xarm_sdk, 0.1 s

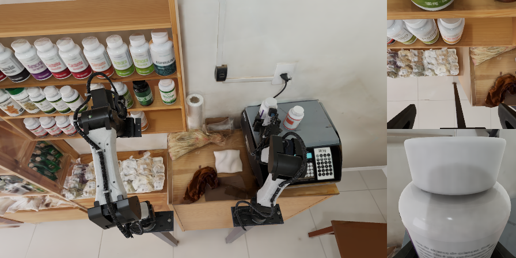R 423 -338 47, 97 -25 -7, -25 -97 0, 68. L 276 269 200, 44 -2 -90, -1 -100 1, 94. Camera -163 23 848, 55 -1 -83, -6 -100 -3
right.set_servo_cartesian([422.9, -338.4, 47.0, -177.1, -85.9, -17.3])
right.set_gripper_position(614)
left.set_servo_cartesian([276.2, 269.0, 199.8, 179.2, -26.1, -0.2])
left.set_gripper_position(850)

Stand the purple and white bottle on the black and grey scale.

right.set_servo_cartesian([416.8, -337.1, 44.0, -178.4, -85.7, -15.8])
right.set_gripper_position(519)
left.set_servo_cartesian([276.1, 268.9, 199.9, 179.2, -26.1, -0.2])
